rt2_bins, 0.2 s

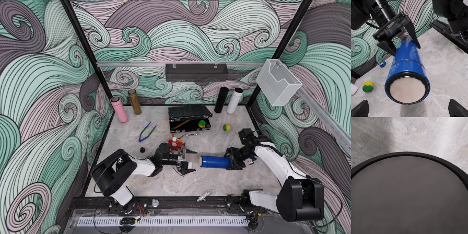R 185 -226 113, 0 43 -90, -100 1 1, 65. L 181 -40 148, 0 -98 -18, -82 11 -57, 88. Camera -131 56 876, 65 0 -76, 0 -100 -1

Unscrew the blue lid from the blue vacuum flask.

0 128 128 128 128 128 128 127 128 128 128 128 128 128 28
